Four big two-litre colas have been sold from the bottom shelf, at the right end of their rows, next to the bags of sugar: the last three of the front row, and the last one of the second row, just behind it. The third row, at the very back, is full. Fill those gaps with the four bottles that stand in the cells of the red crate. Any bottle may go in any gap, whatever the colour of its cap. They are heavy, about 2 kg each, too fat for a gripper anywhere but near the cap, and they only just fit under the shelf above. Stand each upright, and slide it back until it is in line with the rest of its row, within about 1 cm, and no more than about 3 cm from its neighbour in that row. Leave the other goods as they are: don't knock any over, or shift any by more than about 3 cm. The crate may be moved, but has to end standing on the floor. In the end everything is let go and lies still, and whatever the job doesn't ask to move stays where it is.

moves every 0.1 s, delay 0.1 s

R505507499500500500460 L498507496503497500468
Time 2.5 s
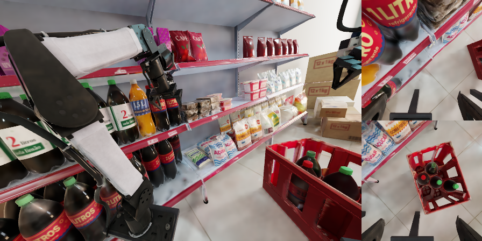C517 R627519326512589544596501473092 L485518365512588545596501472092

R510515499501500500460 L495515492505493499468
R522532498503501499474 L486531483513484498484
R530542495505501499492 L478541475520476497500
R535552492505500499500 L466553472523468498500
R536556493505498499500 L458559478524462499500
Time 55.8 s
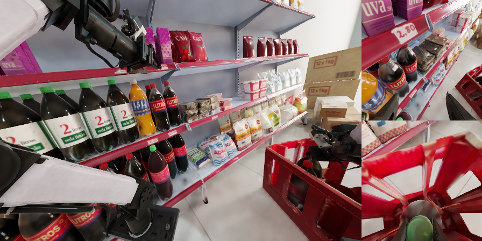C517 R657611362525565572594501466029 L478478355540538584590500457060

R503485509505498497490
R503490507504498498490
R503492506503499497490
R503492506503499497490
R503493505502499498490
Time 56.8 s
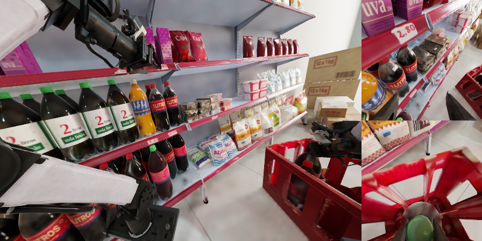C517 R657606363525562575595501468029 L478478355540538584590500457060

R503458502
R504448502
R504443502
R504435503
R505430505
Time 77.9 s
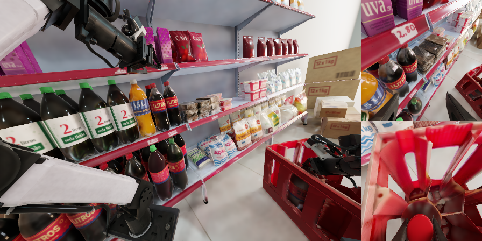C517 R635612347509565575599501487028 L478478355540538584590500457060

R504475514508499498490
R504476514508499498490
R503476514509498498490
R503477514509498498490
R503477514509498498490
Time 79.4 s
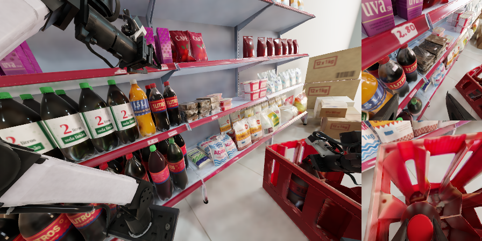C517 R635608349510562578599501487029 L478478355540538584590500457060

R502497504
R502498504
R502498503
R502499502
R502499502
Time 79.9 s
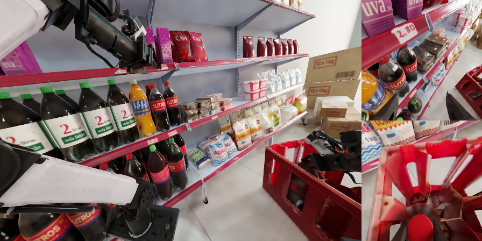C517 R635607350509561579599501488028 L478478355540538584590500457060

R502500501
hold
hold
R501497501
R502494501
R502487500
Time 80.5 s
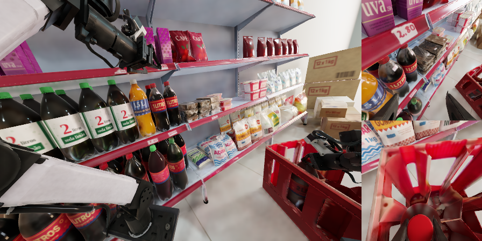C517 R636607350509561579599501488028 L478478355540538584590500457060

R501481500
R501473500
R502468500
R502460500
R503454501501501499490
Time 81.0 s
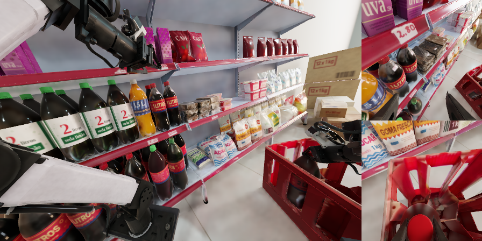C517 R635595350507561579599502489029 L478478355540538584590500457060

R505446502
R506440503502502498490
R508432504503502498490
R510426506503502498490
R511418507503502498490
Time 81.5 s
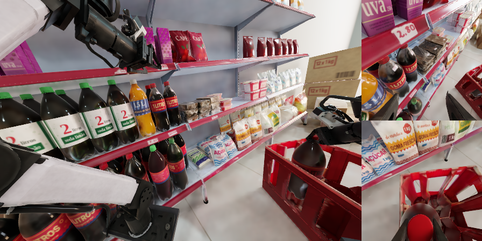C517 R634571349507561579599502490028 L478478355540538584590500457060

R512412507503501498490
R512407507504501498490
R512403507505501497490
R509405507505501497490
R506408507504500497490
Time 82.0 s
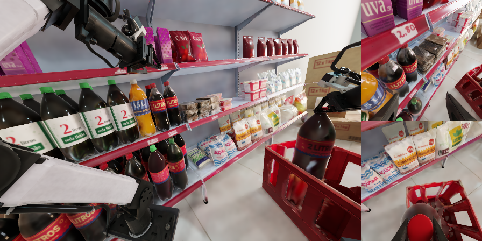C517 R636538349506561579599503490028 L478478355540538584590500457060

R497420508503500497490
R489434509502499497490
R476455513501498498490
R465471515499497499490
R452489517497497501490
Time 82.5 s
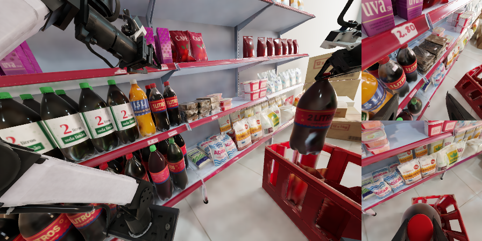C517 R627511351504556583600498497028 L478478355540538584590500457060

R444498516497498501490
R441503516498500500490
R442506514500501499490
R448512514501504498490
R454521515499506497490
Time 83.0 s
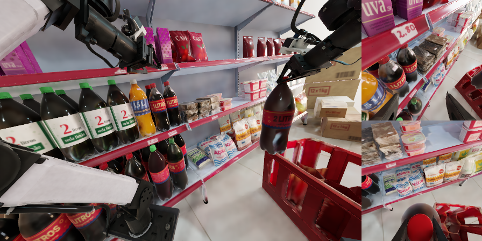C517 R593509357485554583599501517028 L478478355540538584590500457060

R459531516497508495490
R463537517496509494490
R465540522496510494490
R465540527497511493490
R463541531497511493490
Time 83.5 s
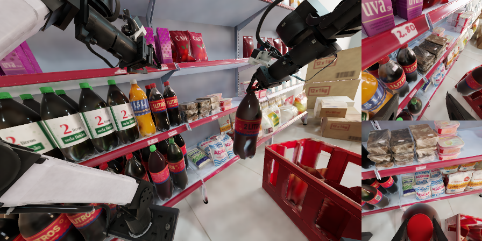C517 R565515359473553580595503530029 L478478355540538584590500457060

R462542531498511492490
R462542529498510492490
R460541528499510492490
R458540528499509493490
R457536529500508493490
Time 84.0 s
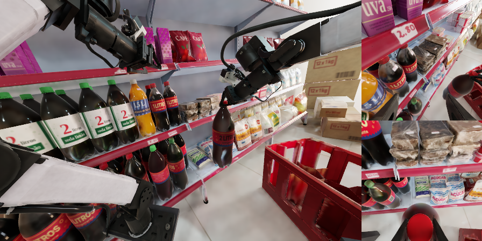C517 R538528364464556575591504541029 L478478355540538584590500457060

R457529530502508493490
R456519532504508494490
R460507533507509496490
R464497534510509498490
R473491533510510498490
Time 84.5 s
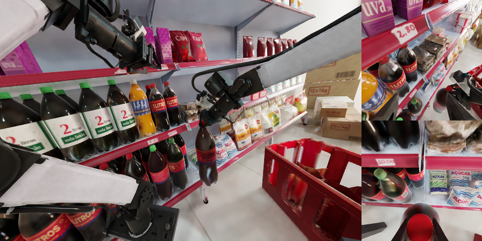C517 R514546366457563565586505551029 L478478355540538584590500457060

R481492532509511497490
R491494529508512496490
R498499526507512496490
R505499523507513495490
R509496523507513495490
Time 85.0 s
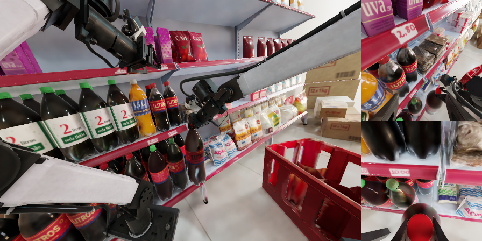C517 R505547369454561564584505554029 L478478355540538584590500457060

R510492522507514496490
R510489522508514496490
R510488522508514496490
R510488522508514496490
R511488521508513496490
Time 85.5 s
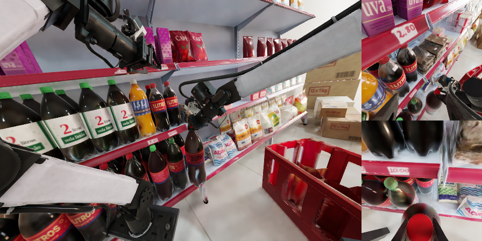C517 R504548370455562565584505554029 L478478355540538584590500457060

R514489518507513497490
R515491515506512496490
R515495512505510496490
R513498510504508496490
R512500507503507496490
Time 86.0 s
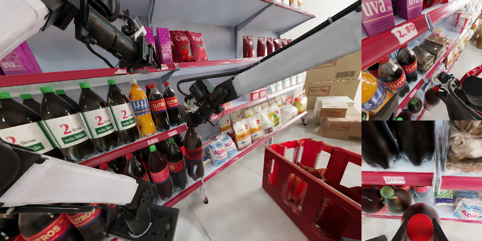C517 R505545373459559570587502549029 L478478355540538584590500457060

R510501506502505497490
R507501504502504497490
R505501503501502498490
R503501502
R502502501
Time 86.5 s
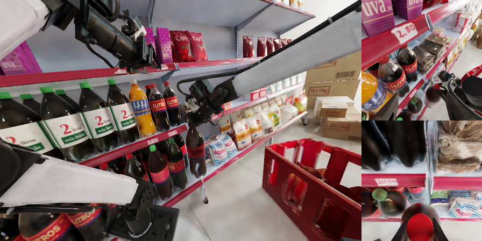C517 R507545374464558573589499545029 L478478355540538584590500457060

R501502500
hold
R500503500
R500505501
R499510502501500500490
R497514503
R496520505502500500490
R497526505501500499490
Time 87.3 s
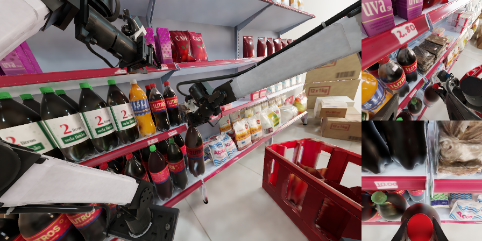C517 R505545376463556574589500545029 L478478355540538584590500457060

R497533506501500498490
R497539506
R496541507499500497490
R495538508499500497490
R493530509
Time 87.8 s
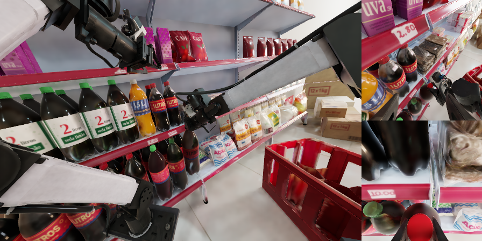C517 R501554381462552577590500544029 L478478355540538584590500457060

R493519510501499499490
R493506510
R491493512505499502490
R492480511506499504490
R493481509505499504490
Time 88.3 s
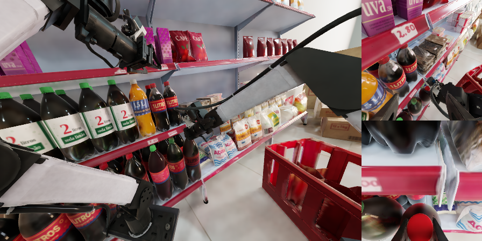C517 R499564384463554575590499545029 L478478355540538584590500457060

R496483506504499503490
R497485505503499502490
R497485504503499502490
R497485504503499502490
R498484503503499502490
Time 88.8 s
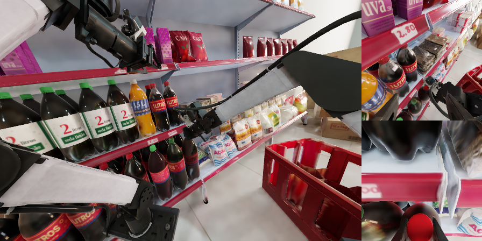C517 R498564385463554576590499544029 L478478355540538584590500457060

R498483503504499502490
R498483503503499502490
R498485502503499502490
R498487502502500502490
R499490500
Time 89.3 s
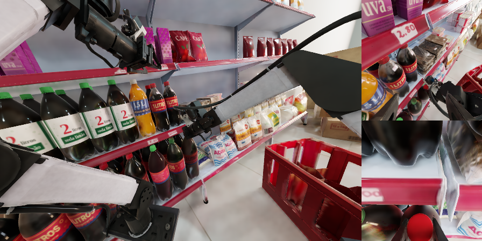C517 R498562386463552577589498545029 L478478355540538584590500457060

R499492500
R500495499
R500495499
R500505498499500500490
R500516498497500498490
R500524498496500497490
R500531498495500496490
R500530498495500496490
R500530498496500497490
R500528498496500497490
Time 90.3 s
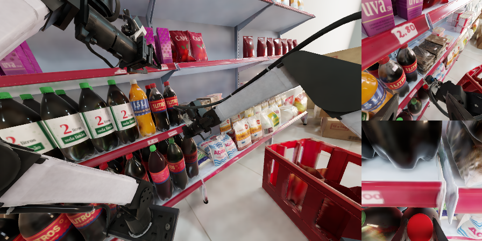C517 R498563386463552577589498545029 L478478355540538584590500457060

R500526498496500497490
R500524498496500497490
R500524498496500497490
R500523498497500497490
R501518498497500498490
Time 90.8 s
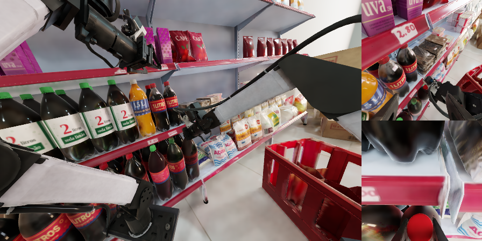C517 R498565386463553576589498545029 L478478355540538584590500457060

R502517499497500498490
R502517498497500498490
R504529494494499495490
R507541490491499492490
R510551486488499490490
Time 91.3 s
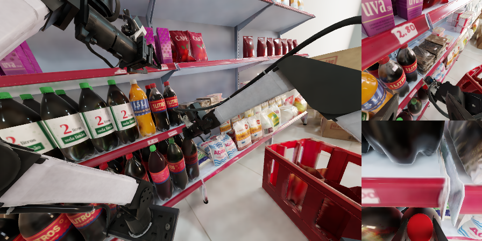C517 R498565386463553577589498545029 L478478355540538584590500457060

R513562482485499487490
R513561482485499488490
R514561483486499488490
R514560483486499488490
R513561482486499488490
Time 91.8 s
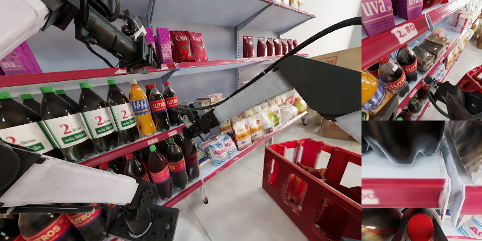C517 R498565386463553576590498545029 L478478355540538584590500457060

R513560482486498488490
R514560483486499488490
R513559483487499489490
R512558483487498489490
R513557483488498489490
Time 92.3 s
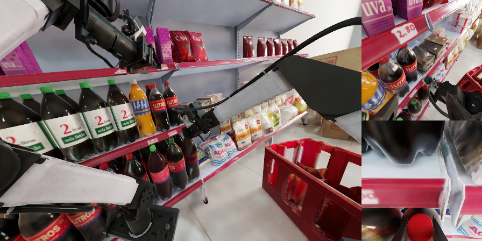C517 R498565386464554576590498544029 L478478355540538584590500457060

R512556484488498490490
R512554485489499490490
R511553485489499490490
R505533492494499495514
R500512500500500500510
R500513500500500500508
R499510500
R504512493
R507510488
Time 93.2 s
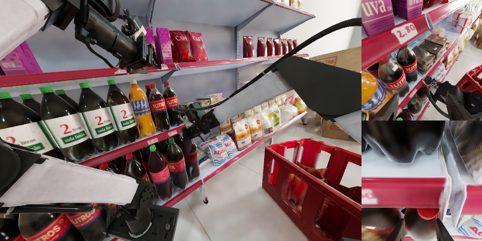C517 R498565387463553576590498544038 L478478355540538584590500457060

R514504475
R518488466
R516472464
R513465467503500504500
R511475476503501503500
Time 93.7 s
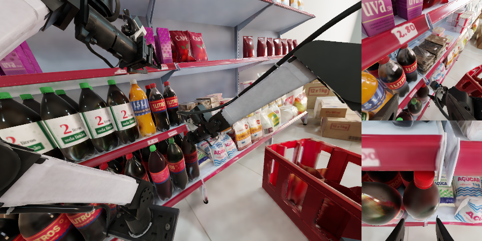C517 R503565375463557574589498546038 L478478355540538584590500457060

R510488483
R507497489
R505499493
R503496495
R503495496
